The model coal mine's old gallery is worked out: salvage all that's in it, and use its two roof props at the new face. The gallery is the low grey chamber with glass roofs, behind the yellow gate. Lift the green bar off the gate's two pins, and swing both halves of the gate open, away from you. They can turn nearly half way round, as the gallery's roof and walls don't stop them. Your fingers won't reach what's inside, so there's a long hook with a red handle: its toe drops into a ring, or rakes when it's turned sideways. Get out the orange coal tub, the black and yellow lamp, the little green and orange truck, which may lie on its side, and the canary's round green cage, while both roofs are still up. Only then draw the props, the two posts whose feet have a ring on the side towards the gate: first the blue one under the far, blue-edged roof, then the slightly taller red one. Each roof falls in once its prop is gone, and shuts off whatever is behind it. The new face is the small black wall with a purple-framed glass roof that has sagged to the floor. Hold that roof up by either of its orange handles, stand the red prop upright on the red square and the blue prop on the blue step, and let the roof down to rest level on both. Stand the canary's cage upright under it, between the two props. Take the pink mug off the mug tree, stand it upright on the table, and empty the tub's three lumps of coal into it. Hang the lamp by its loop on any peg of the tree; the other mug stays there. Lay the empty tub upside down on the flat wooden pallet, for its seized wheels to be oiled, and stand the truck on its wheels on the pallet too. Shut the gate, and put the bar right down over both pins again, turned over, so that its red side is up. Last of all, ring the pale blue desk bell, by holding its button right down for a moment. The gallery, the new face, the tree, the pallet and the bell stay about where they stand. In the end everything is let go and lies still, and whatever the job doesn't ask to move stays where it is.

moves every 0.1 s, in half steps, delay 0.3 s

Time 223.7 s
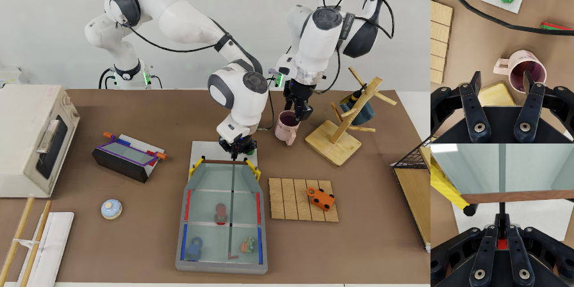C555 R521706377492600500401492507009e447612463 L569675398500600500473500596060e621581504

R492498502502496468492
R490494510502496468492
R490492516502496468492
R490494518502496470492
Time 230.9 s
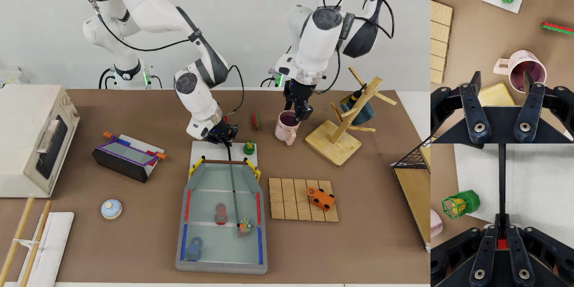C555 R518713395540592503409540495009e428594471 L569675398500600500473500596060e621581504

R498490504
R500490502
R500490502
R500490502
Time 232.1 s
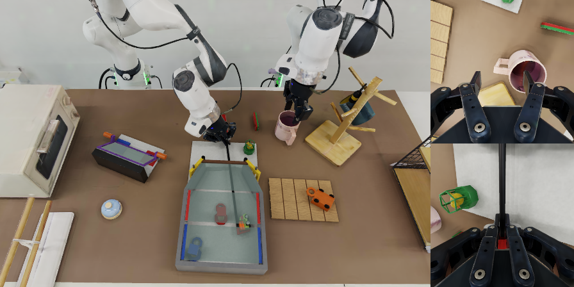C555 R517712397541591502409541494009e427593472 L569675398500600500473500596060e621581504

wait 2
R498502502502498500492
R496504502
R494504502
R494504502504498500492
R492504508
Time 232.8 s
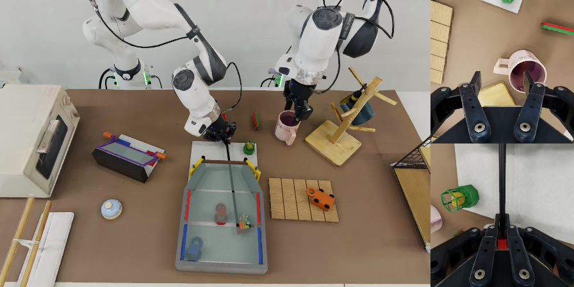C555 R517712397541591502409541494009e427593473 L569675398500600500473500596060e621581504

R490504516504496500492
R486504524504494500492
R484502532502494502492
R482500536502494502492
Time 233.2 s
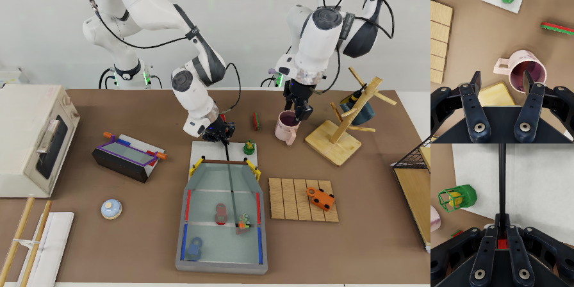C555 R516713397541591503409541494009e426593473 L569675398500600500473500596060e621581504

R482500540
R482500544502496500492
R484500544
R484500544
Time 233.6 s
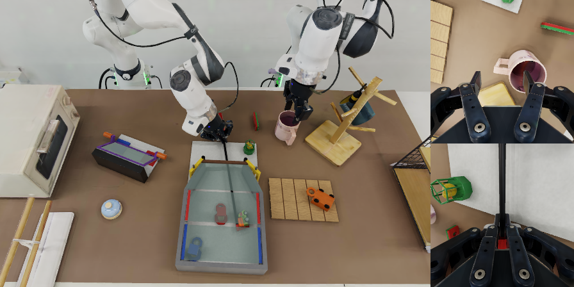C555 R514714401541591505409541492009e425591474 L569675398500600500473500596060e621581504

R486500544500498500492
R486500544
R488500544
R488500546
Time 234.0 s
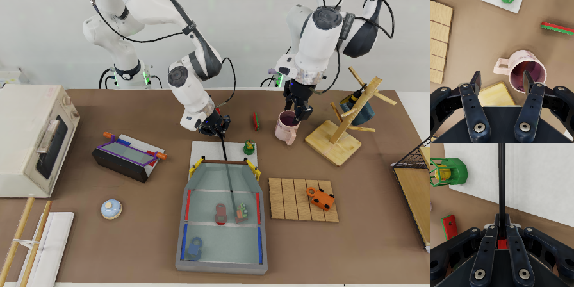C555 R512714407541591507409541491009e424589478 L569675398500600500473500596060e621581504

R490498546
R492498546
R494498548
R496496548
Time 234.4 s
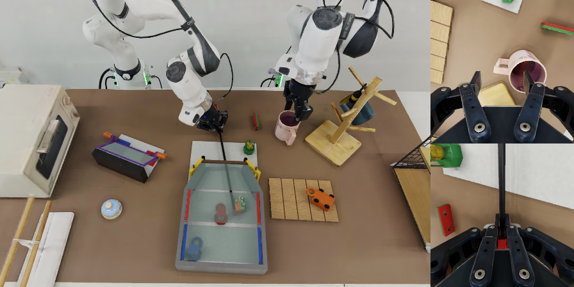C555 R510714414541591507409541490009e422587481 L569675398500600500473500596060e621581504

R498496548
R498496548
R500496548496502500492
R500494550
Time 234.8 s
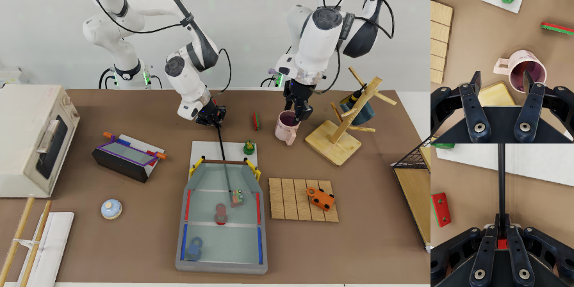C555 R509715421541591507409541490009e421586485 L569675398500600500473500596060e621581504

R500494550
R500492550498504500492
R500492548
R502490548
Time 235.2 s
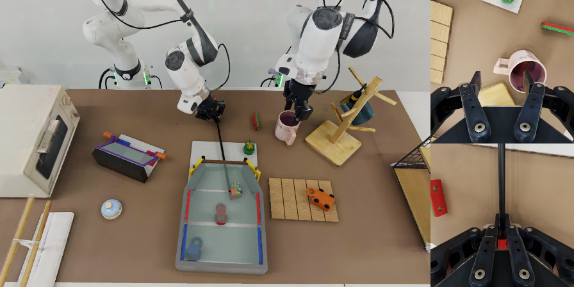C555 R508715428540591507409541490009e420584489 L569675398500600500473500596060e621581504

R506490548498506500492
R510490550498506502492
R512490550498508502492
R514488552500510502492
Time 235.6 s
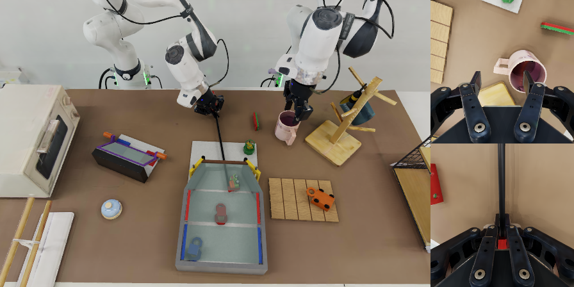C555 R507715435540591506409541490009e418583493 L569675398500600500473500596060e621581504

R516488552500510502492
R520486552500510504492
R522488552498510504492
R524488550498510506492
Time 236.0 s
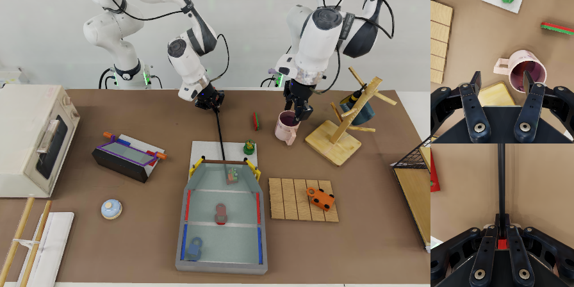C555 R508715442539592505408539493009e417582496 L569675398500600500473500596060e621581504

R522490548498510506492
R524488544498510506492
R524488542498510506492
R524488540498508506492
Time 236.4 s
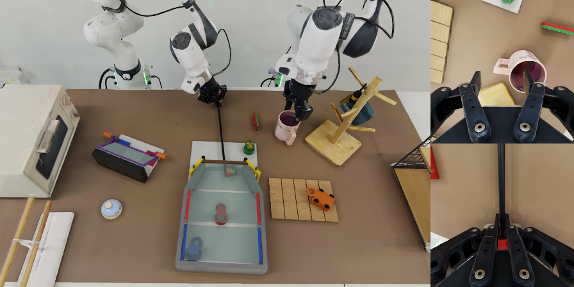C555 R510715450537593504407537497009e417582499 L569675398500600500473500596060e621581504

R524488538496508504492
R524488538496508504492
R524488536496508504492
R526488536498508504492
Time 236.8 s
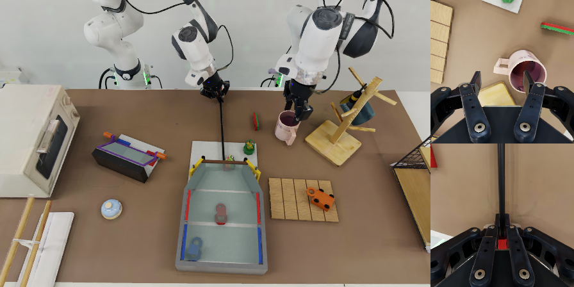C555 R512715456534594502406534501009e417581501 L569675398500600500473500596060e621581504

R526486534498508504492
R522488524498506504492
R522488522498506504492
R522488520498506502492
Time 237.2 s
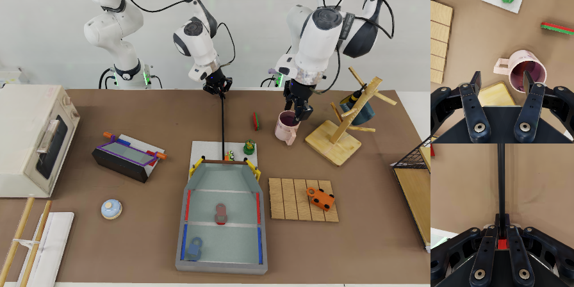C555 R515715461532595501405532504009e417581502 L569675398500600500473500596060e621581504

R522488522498506502492
R520488516
R520488516
R520488516498504502492
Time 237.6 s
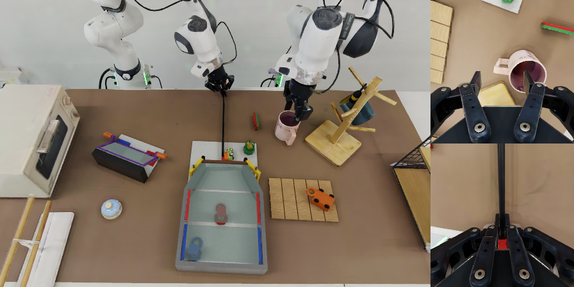C555 R516715464530595500405530506009e417581503 L569675398500600500473500596060e621581504

R522488518
R524488520
R522488516
R520488510
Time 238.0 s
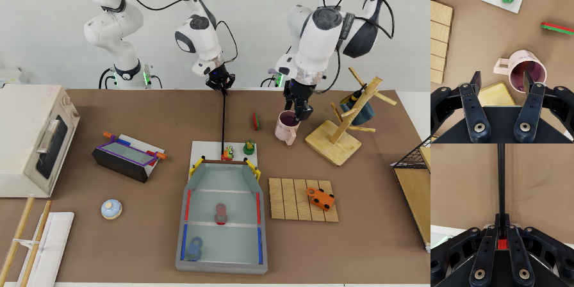C555 R517715466529596500405529507009e417581503 L569675398500600500473500596060e621581504

R518488506
R516488504
R516488502
R514490500
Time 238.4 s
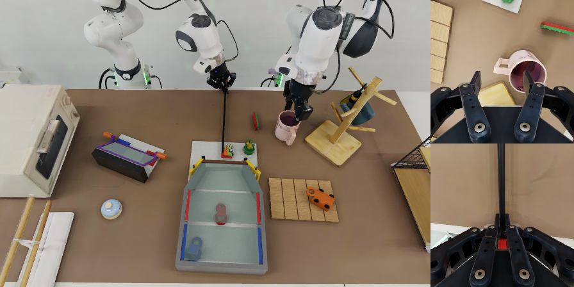C555 R518715467529596499405529507009e417581503 L569675398500600500473500596060e621581504

R510492496
R508492496
R508492496
R508492496
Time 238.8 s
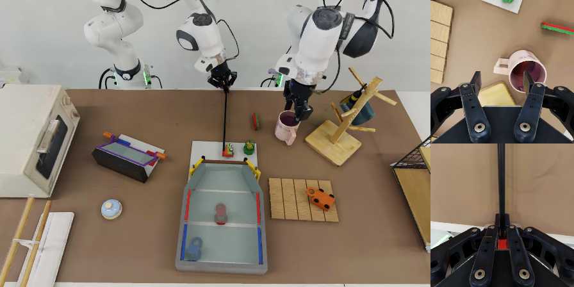C555 R519714468529596499405529507009e417581503 L569675398500600500473500596060e621581504

R508492496
R508492496
R506494496
R502496498
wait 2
